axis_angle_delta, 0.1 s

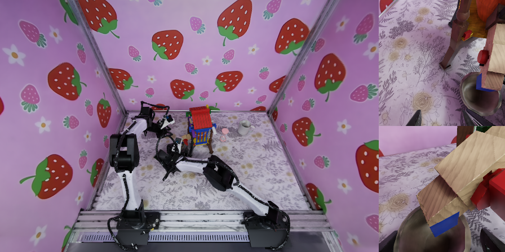R 409 120 42, 91 -25 -33, -29 -95 -6, 85. L 470 182 113, 25 -70 -67, -94 -33 -1, 41. Camera -124 55 882, 64 0 -77, 0 -100 -1

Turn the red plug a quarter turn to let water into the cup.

right position: -1.9 0.7 0.9; rotation: 0.66 -0.74 0.14 0.7; gripper: 8.6
left position: 0.0 0.0 0.0; gripper: 4.0
